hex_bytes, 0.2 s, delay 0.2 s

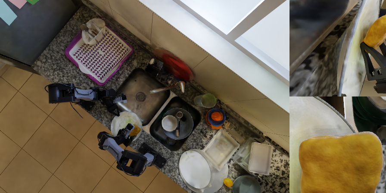R -82 1289 -159, 63 75 21, 69 -40 -61, 49. L -180 1291 -29, 50 45 -74, 28 -89 -35, 3. Camera 1473, 0 100 7, 100 0 0

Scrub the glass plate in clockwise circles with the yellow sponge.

7D08147D180B7DE7F8E3B800800800800800800FFF
